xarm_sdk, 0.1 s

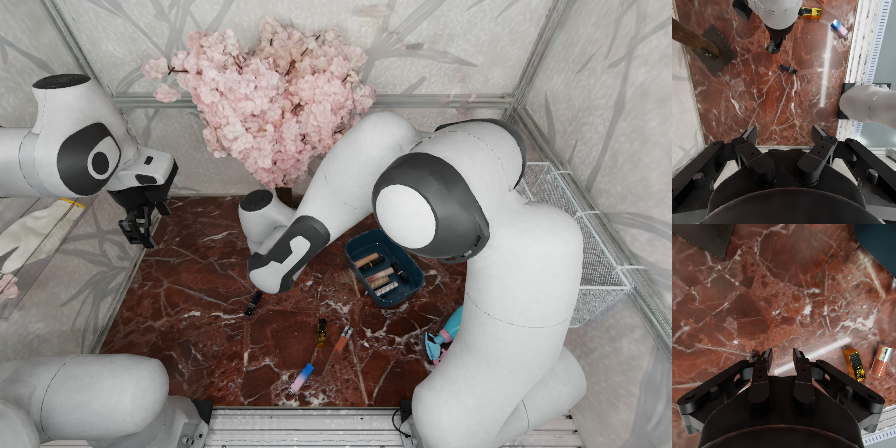R 346 87 75, 0 0 -100, -46 -89 0, 33. L 333 311 329, 1 2 -100, -100 -2 -1, 85. Camera -117 -76 872, 65 0 -76, 0 -100 -1
right.set_servo_cartesian([345.7, 87.0, 75.1, -179.8, 0.0, -27.4])
right.set_gripper_position(333)
left.set_servo_cartesian([333.0, 311.0, 328.7, -179.6, 0.9, -88.8])
left.set_gripper_position(850)

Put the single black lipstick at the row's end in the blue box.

right.set_servo_cartesian([335.2, 117.1, 71.6, -179.9, 0.0, -24.1])
right.set_gripper_position(337)
